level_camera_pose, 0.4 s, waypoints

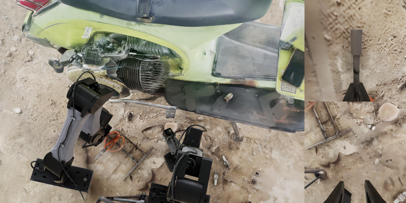R 78 1420 299, -25 95 17, 88 15 45, 34. L -210 1539 443, 7 94 32, 65 -29 70, 9. Camera 1559, 0 94 35, 100 0 0
R519855325475595517588515545034 L448885361507594532565471570009

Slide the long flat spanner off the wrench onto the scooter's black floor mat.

R499870335467591527572505569034 L448885361507594532565471570000
